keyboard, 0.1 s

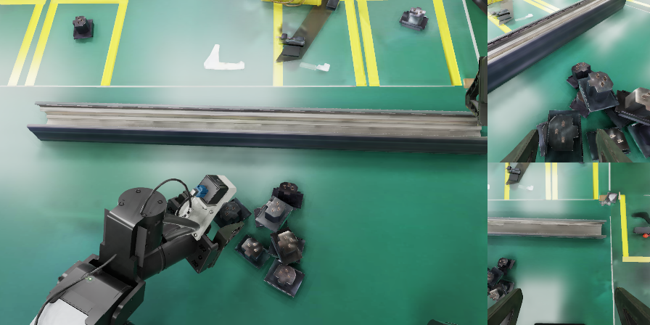R 282 396 267, 0 88 47, 100 1 -3, 92. L -66 620 214, 64 55 54, 65 -1 -76, 56. Camera 699, -5 89 44, 100 6 0

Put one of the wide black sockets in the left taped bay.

L> d2 f1 w1 x1
